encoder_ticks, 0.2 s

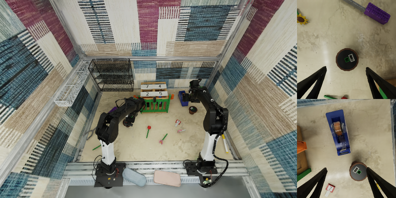R joints 1 117 103 -53 4 7, 488 -310 122, 39 -6 -92, -13 -99 1, 92. L joints -29 111 89 -77 -24 -113, 323 207 98, 6 43 -90, 99 -13 0, 92. Camera -124 30 897, 64 1 -77, -1 -100 -2
2055,3374,3217,1449,2090,2131,92,1719,3310,3065,1169,1776,764,92

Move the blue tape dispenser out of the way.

2042,3444,3306,1480,2028,2007,93,1719,3310,3065,1169,1776,764,93
